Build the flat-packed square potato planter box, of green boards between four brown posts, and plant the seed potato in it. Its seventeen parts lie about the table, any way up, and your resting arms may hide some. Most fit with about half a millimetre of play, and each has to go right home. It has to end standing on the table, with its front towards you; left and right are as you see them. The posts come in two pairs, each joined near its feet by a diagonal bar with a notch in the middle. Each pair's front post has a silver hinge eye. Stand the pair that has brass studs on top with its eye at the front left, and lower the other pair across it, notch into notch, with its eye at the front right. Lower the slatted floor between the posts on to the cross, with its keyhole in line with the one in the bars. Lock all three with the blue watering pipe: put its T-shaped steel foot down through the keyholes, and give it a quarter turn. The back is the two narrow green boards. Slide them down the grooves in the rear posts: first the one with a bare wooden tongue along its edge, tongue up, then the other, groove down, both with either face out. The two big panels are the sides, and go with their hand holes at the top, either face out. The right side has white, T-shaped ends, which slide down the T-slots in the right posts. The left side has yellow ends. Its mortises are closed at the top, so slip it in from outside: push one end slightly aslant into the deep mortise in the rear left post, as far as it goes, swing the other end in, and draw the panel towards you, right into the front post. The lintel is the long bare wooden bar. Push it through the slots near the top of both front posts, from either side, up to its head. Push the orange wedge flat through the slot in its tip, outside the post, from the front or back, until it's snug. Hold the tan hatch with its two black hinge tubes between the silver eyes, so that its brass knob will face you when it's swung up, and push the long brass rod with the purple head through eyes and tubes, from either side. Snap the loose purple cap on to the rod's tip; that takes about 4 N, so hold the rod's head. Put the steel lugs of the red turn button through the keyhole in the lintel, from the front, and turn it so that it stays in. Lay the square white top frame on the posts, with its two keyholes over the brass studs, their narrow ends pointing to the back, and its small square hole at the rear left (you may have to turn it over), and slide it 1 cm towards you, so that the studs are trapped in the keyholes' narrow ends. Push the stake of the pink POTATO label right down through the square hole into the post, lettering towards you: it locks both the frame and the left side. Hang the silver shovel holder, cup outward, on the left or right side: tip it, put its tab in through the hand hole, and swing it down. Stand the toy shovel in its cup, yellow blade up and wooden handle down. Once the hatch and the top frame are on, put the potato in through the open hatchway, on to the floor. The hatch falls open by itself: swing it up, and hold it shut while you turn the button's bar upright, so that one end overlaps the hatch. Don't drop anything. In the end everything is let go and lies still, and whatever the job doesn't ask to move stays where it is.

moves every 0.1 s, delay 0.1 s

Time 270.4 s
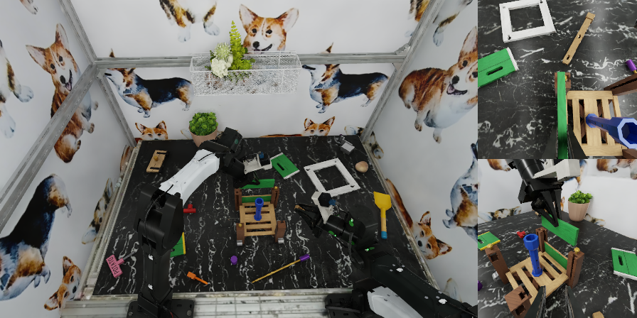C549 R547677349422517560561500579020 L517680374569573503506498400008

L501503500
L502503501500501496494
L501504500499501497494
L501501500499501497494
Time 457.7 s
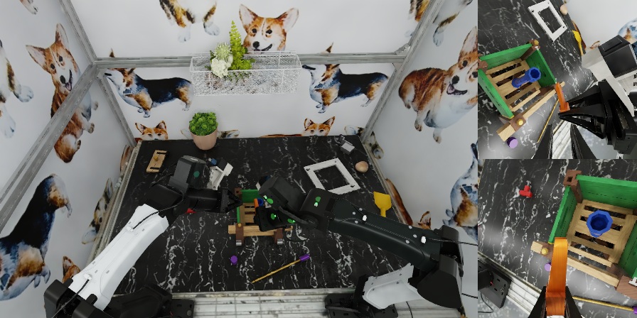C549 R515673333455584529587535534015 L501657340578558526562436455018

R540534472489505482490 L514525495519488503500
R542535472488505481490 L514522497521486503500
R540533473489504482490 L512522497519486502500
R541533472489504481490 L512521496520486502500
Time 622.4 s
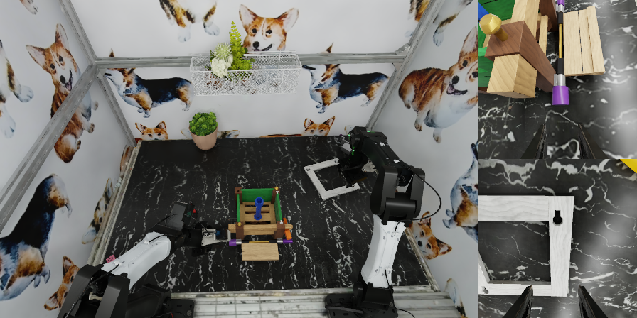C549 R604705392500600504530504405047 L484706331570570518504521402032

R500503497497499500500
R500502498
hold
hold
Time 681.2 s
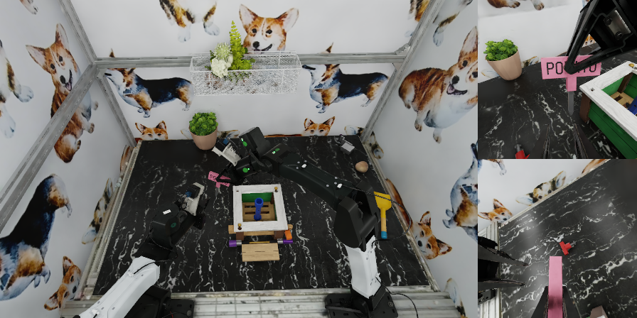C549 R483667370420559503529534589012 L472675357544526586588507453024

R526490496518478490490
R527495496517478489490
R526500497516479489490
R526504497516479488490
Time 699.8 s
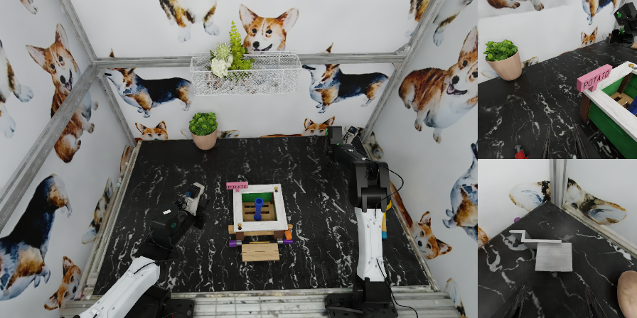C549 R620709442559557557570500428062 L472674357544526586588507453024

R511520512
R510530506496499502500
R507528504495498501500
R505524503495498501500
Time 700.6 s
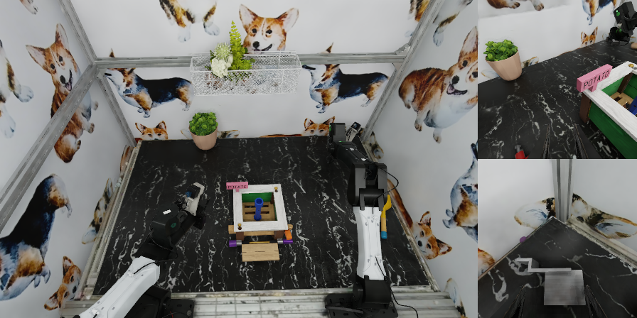C549 R624709449560553560569506427062 L472674357544526586588507453024

R506528499493498501500
R504527498493498501500
R502524497493498501500
R500522496493497501500
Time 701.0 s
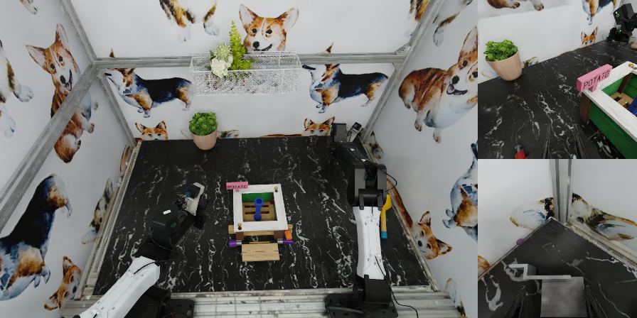C549 R626711450560553560568505427062 L472674357544526586588507453024

R500521496494498501500
R500521496494498501500
R500521496494498501500
R500519496494498501500
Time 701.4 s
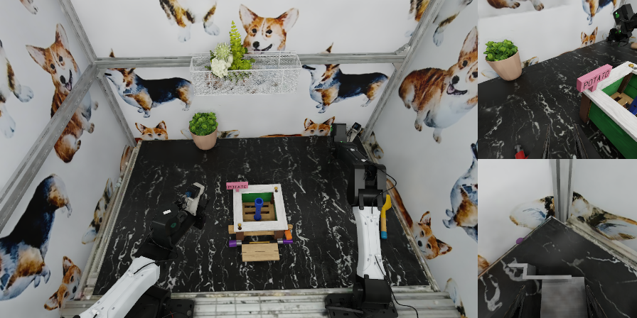C549 R626712450559554560569505428062 L472674357544526586588507453024

R500514496495499500500
R501507498
hold
R500497501
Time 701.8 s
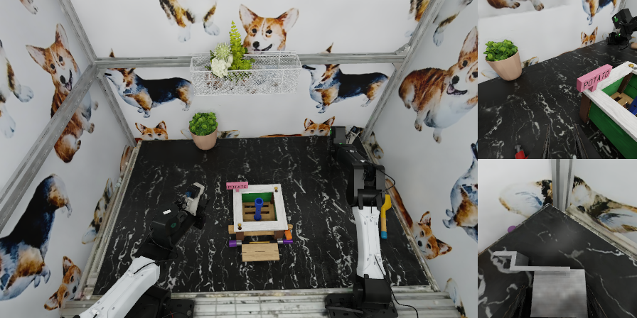C549 R626717449558558557570501428062 L472674357544526586588507453024

R500497501
R500498500
R500498500
R500498500
hold
hold
hold
hold
R501499500
R502500499
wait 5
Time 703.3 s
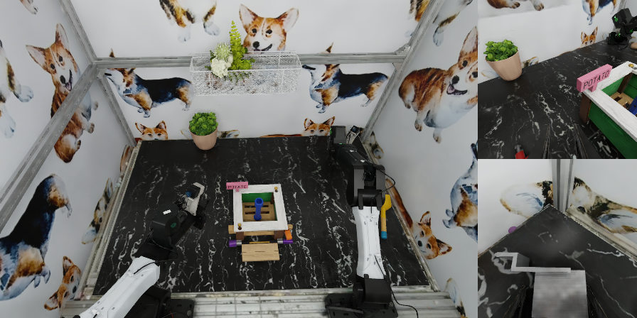C549 R626717449558558558570501428062 L472674357544526586588507453024

hold
R501498499
R500497500
R500496500
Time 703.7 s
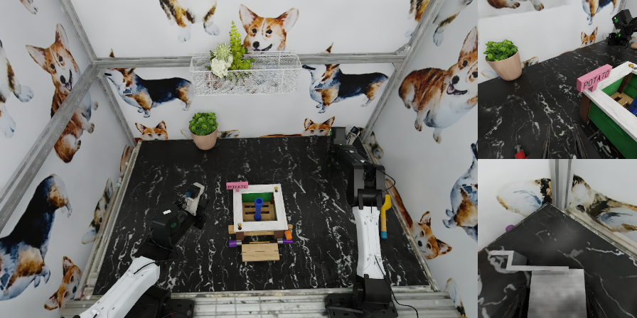C549 R627718449558558557570501428062 L472674357544526586588507453024

R500495501
R500496501
R500496501
R500496501
R500496501501500500460
R500496501501500500460
R500496501501500500460
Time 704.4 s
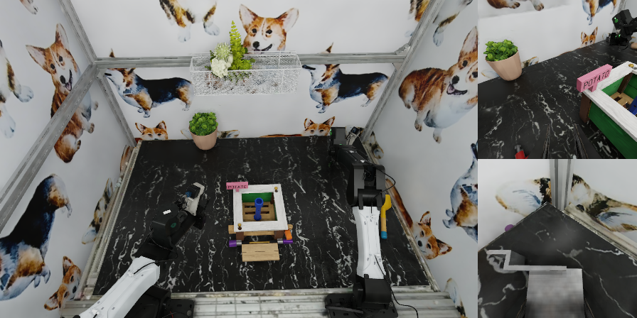C549 R627718448558558557570501428046 L472674357544526586588507453024

R499496501501499500460
R499496501501499500460
R499491500
R499485500
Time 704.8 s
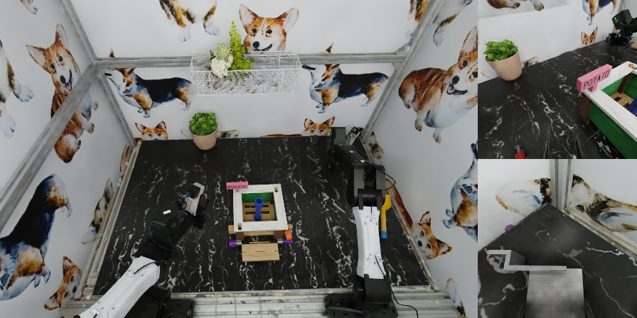C549 R627718449558558557570501428046 L472674357544526586588507453024

R499473499
R500462500
R499463501
R500468503
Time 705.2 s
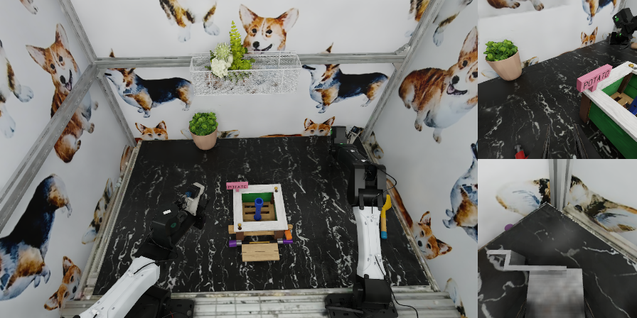C549 R627716447558559556570499428046 L472674357544526586588507453024

R500475504503500501490
R500482503
R500484503
R500484504503500501490
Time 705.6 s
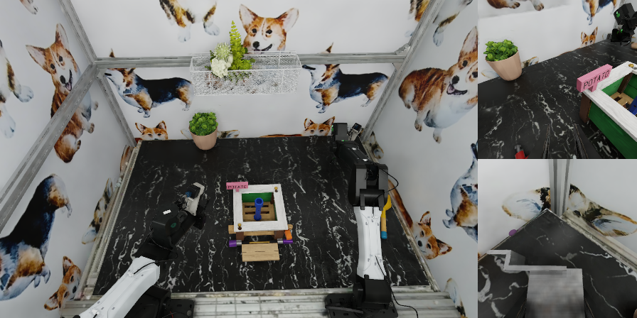C549 R627712447558559556570499428046 L472674357544526586588507453024

R500485504503500501490
R500487503
R499491502
R499495501
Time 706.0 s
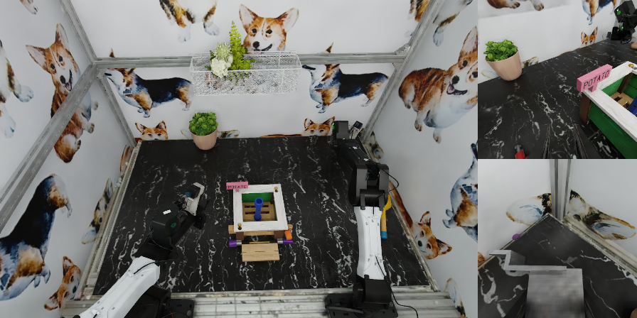C549 R627709448558558557570500428046 L472674357544526586588507453024

hold
hold
hold
hold
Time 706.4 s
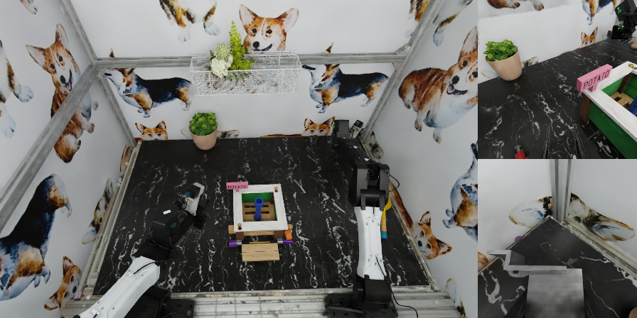C549 R627708448558558558570501428046 L472674357544526586588507453024

R487496493499498504490 L505497503498503496510
R475490486497497509490 L510494507496505492510
R464485480496496512490 L515490510495507489506
R469489484496496510490 L514485509497506489500
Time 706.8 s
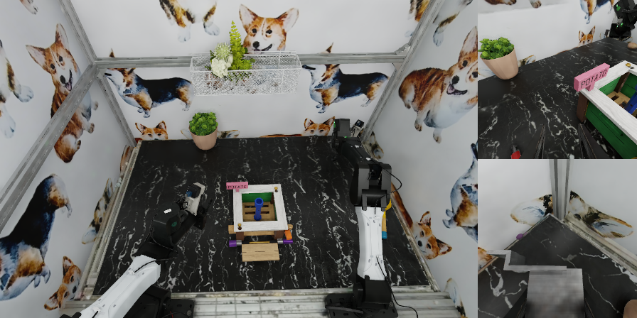C549 R625705446555560558570504429046 L474676358547528584587503451034

R463496482495495512490 L514481510498506487507
R461505478492495513490 L515478510499507486507
R459510471489495515490 L517478513497508485500
R468512477490496512490 L513480509498506488500
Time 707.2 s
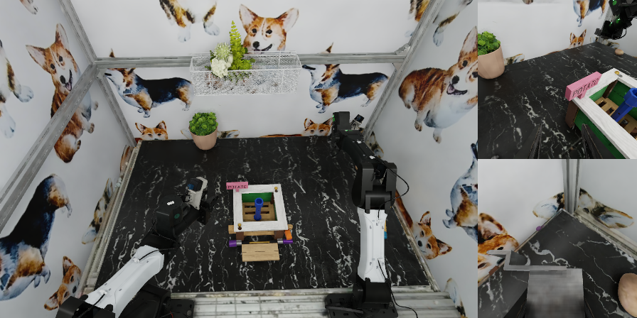C549 R615696443546566560572513431046 L478674360554528579584492446041

R467507477491496512490 L513479509498507487500
R465504475491496513490 L514480509498507486500
R460502471490495515490 L517480512497508485500
R467505476491496511490 L513482509498506488500
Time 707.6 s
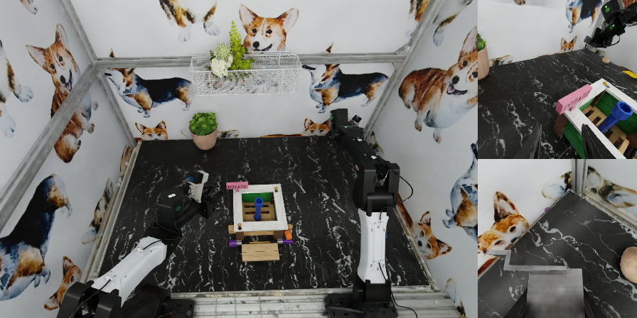C549 R607693437535573558572519433046 L482672363561526575579480442041

R466504476491495512490 L513480509499507488511
R464506474490495513490 L514478510498507487511
R460505470489495515490 L516479512497508485506
R468506475491496511490 L512482509498506488500
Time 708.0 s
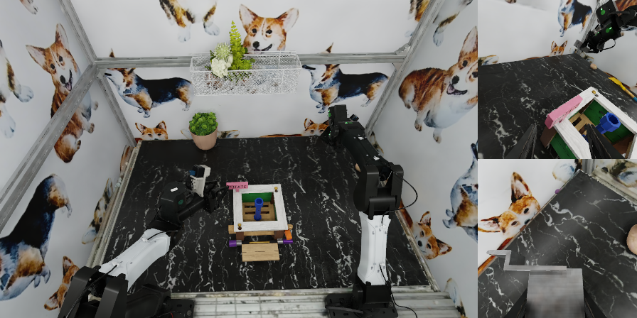C549 R598688432524579557572525435046 L486669366568522570573469439052

R466504475491495512490 L512481508498507488500
R464504473490495513490 L513480509497507487500
R460504470489495515490 L516478512497508485500
R467506475490495511490 L512482509498506488500
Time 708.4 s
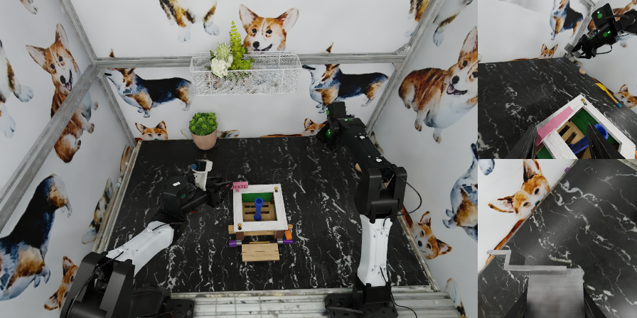C549 R589683426512583554570532436046 L490667368574517565565458437052

R465502475491495512490 L513482508498507488506
R464500475491495513490 L515480508497508487506
R460496472490495515490 L518478510497509486500
R468498478492495511490 L514482507498507489500
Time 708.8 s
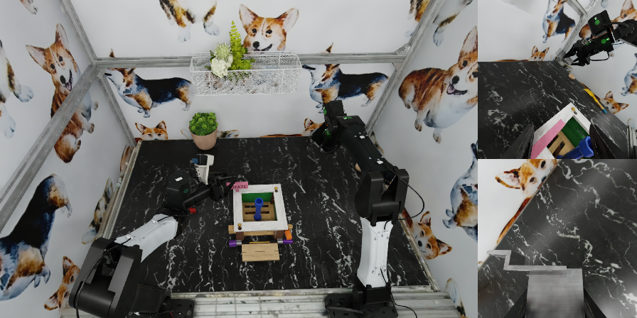C549 R580680420500587550568537437046 L494664372579512560557448436057

R465495477493495512490 L514482505498508488500
R464493476493495513490 L515482506497508487500
R459491473492494515490 L518481510496509486500
R467495478492495512490 L514483507498507489500
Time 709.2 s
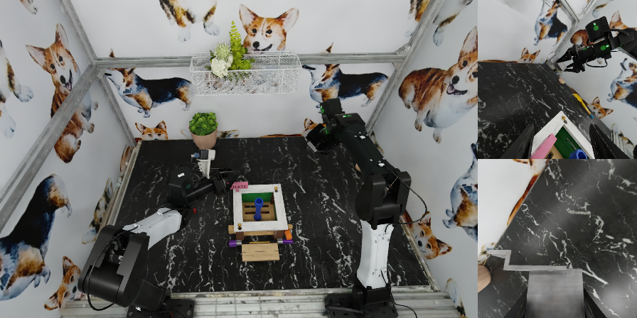C549 R571676415488588547565542437046 L497662375583506556547440436057

R465495477492494512490 L515482505498508489500
R464494476492494513490 L516482505497508488500
R459492472491494515490 L518481508496509486500
R466494477493495512490 L514485506497507489500
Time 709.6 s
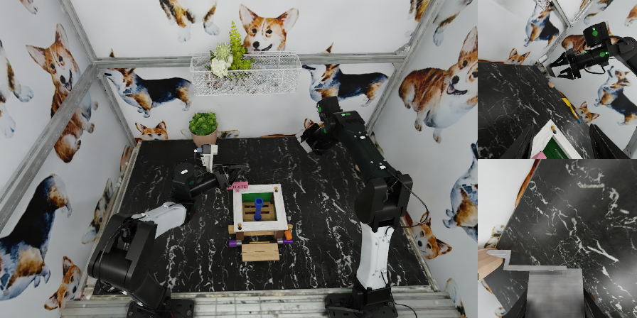C549 R562671409476587542562547438046 L501659377586499551537432436057

R465492477493495513490 L514484506497508489500
R464491476492495514490 L515483506497508488500
R459490473491494516490 L518482509497509486500
R466494478492494512490 L514486505497507489500
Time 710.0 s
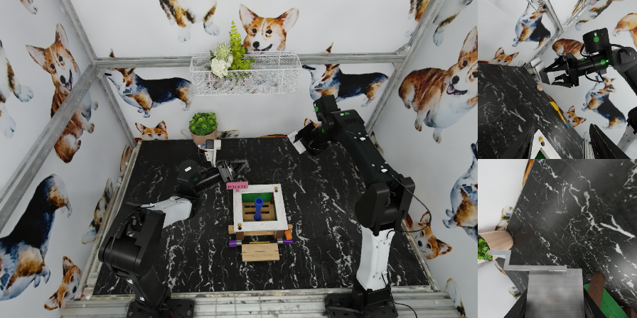C549 R553666404464585539558553438046 L505656380588491546525426437057

R465492477493494513490 L508489501499505493500
R464491477493494514490 L503490499500503496500
R459489473492494516490 L502492499501503497500
R466494478492494512490 L502494500
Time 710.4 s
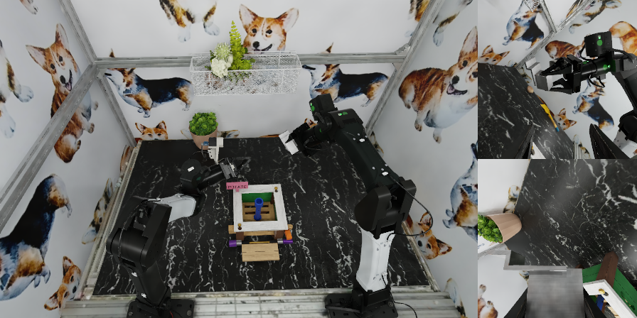C549 R544661398453581535553558438046 L507654381589487543518423439057

R465497477492494513490 L502495500
R464498477491494513490 L502498501
R462495475491494515490
R466495480493494513490
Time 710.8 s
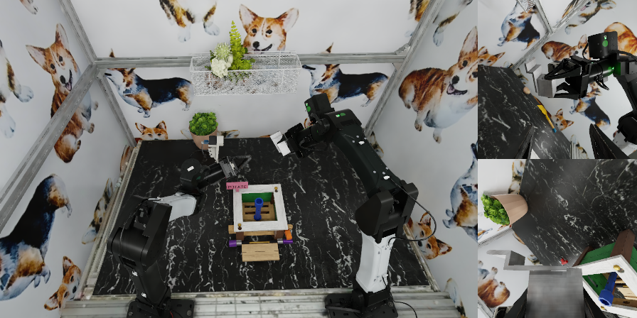C549 R535656392442576530548561437046 L508652381590484541515423438057

R469496483494494512490
R473499486494495510490
R474502487494495509490
R475503487494495508490
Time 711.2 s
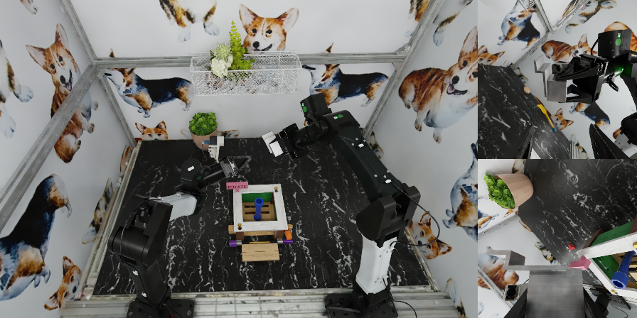C549 R528651388434571526544564436046 L508653381590485541515423438057

R478503489495495508490
R482504491496495507490
R484505492496495506490
R484505493496495505490
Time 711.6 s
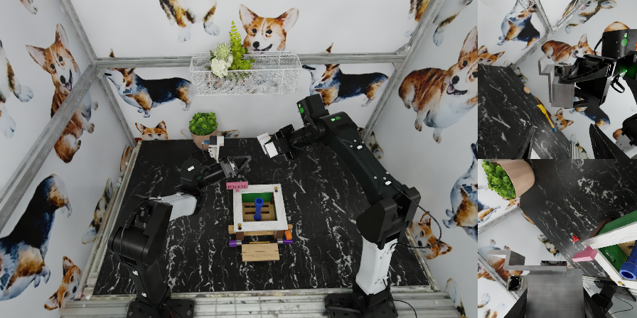C549 R524649385430567523541565435046 L508653381590485541515423438057

R483506492496495505490
R483505492497495505490
R485506493497496504490
R488507495497496503490
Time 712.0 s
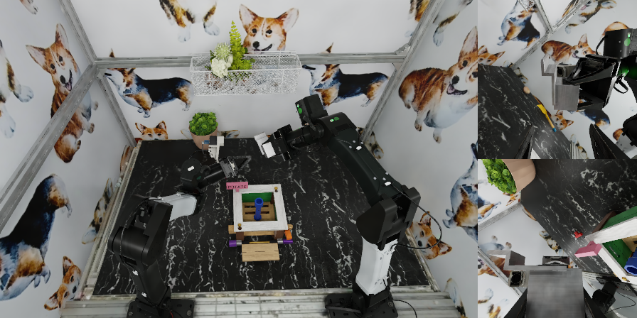C549 R521648384428565522539565435046 L508653381590485541515423438057

R490509496497496503490
R491510497498496502490
R492510497498496502490
R492510497498496502490
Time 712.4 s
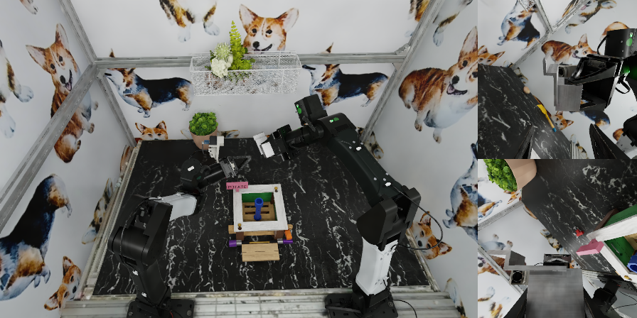C549 R521648384427565521538565435046 L508653381590485541515423438057

R493508497498496501490
R495505498499497501490
R497504500
R498505501
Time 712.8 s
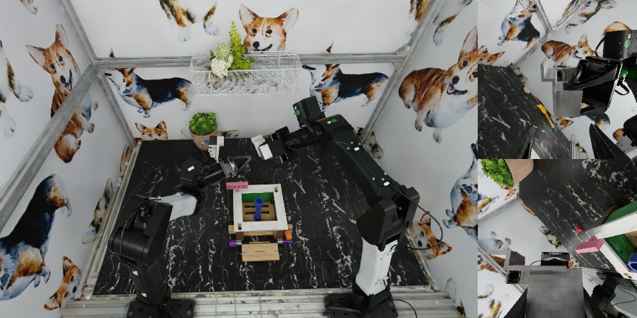C549 R519649382425563519539565435046 L508653381590485541515423438057

R499506502
R500506502
R500505501
R500505501
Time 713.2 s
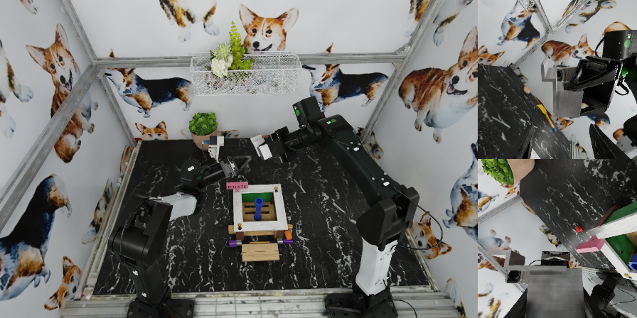C549 R519649382425563518539566436046 L508653381590485541515423438057

R500505501
R500504501
R500504502
R500503502
R500503501
R500502501
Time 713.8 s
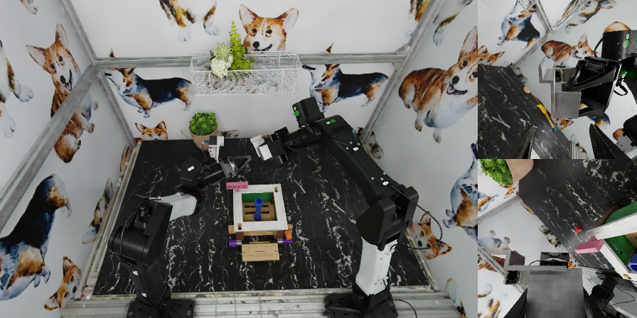C549 R519650382425563518540565435046 L508653381590485541515423438057

hold
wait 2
L510497503501499500500
L519494505502499500500
L522494506
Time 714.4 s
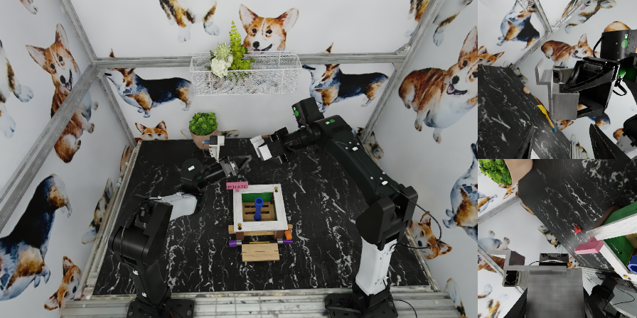C549 R519650383425564518540565435046 L509652381590484540515424437057

L519497508
L513500510499497500500
L511501510499497500500
L508502509499497500500
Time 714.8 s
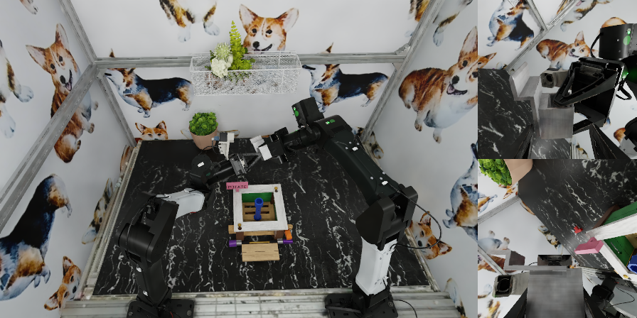C549 R519650383425564518540565435046 L516650383591483538514425435057

L507501507499497500500
L507501506
L507500506
L508500507
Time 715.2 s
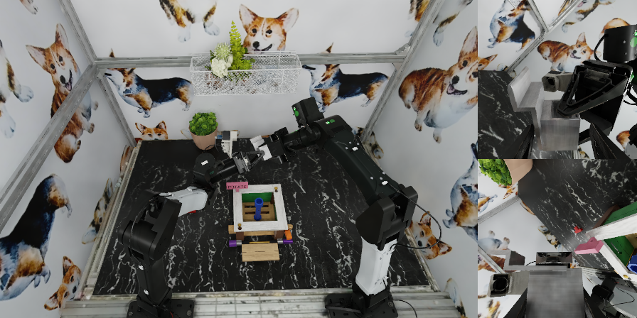C549 R519650383425564518540565435046 L518650384590483539514426435057

L507501507
L504501505
L502502504
L500502503
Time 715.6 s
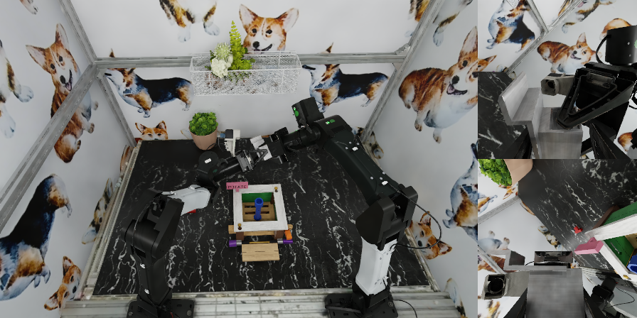C549 R519650383425564518540565435046 L521649385590483539514426435057

L500501503
L500501502
L500501502
L500501502
L501501501499499500460
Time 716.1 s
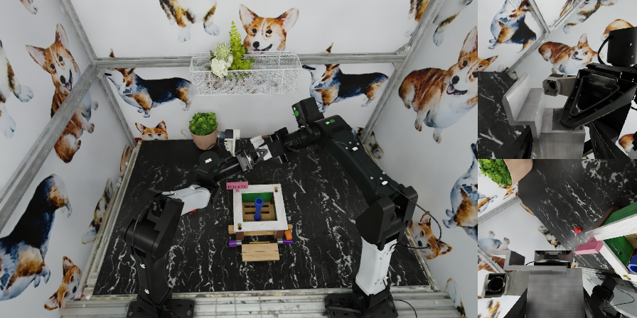C549 R519650383425564518540565435046 L521650386590483541515425436057

L500501501499500500460
L500501500499500500462
L500500500500500500463
L500500500500500500463
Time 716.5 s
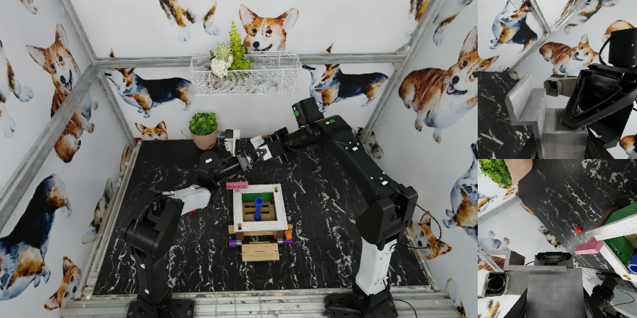C549 R519650383425564518540565435046 L521650386590484541516425436039

hold
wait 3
R500501502499501500514
R499502503499501499514
R506497502499501499513
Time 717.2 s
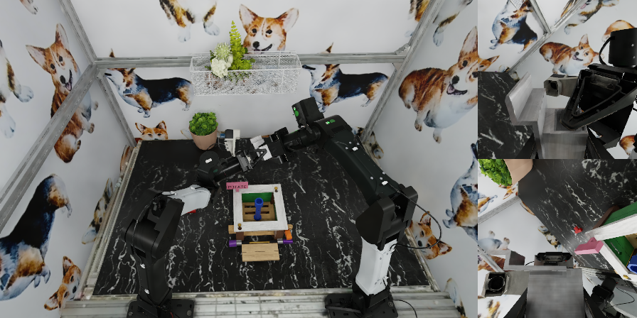C549 R519650383425564518540565435052 L521650386590484541516424436039

R514493500 L500497499
R526485496498501499500 L500496498
R534478492 L500496498
R528484493 L500497498
